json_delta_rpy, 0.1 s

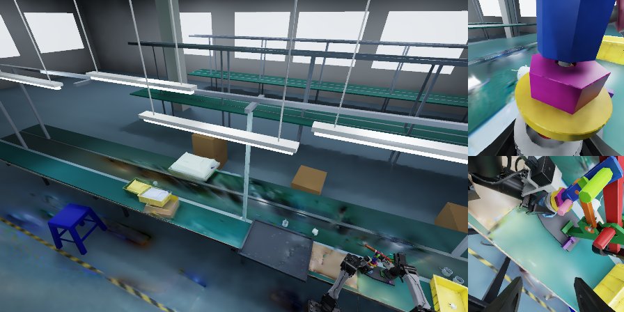R 271 -179 240, 44 3 -90, 61 -74 28, 60. L 424 -140 65, 43 -89 -15, -90 -44 1, 60. Camera -861 589 1754, 80 25 -54, 30 -95 0

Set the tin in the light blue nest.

{"right": {"grip": 0.65}, "left": {"position": {"x": 0.0, "y": 0.2, "z": -1.1}, "grip": 0.20}}
